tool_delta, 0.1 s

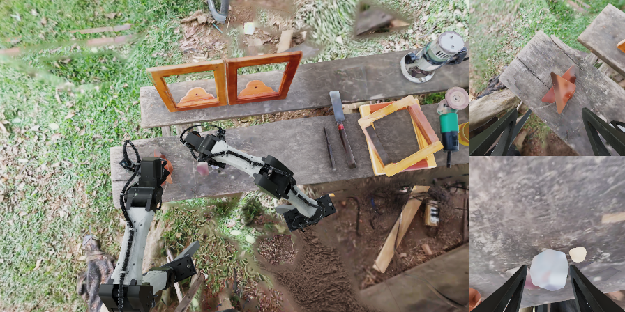R -82 1070 186, 0 100 0, 96 0 -30, 64. L -317 925 94, -41 86 32, 66 3 75, 93. Camera 1093, 0 98 18, 100 0 0

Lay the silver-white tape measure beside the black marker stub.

R499500500500499500474 L500500500500500500501
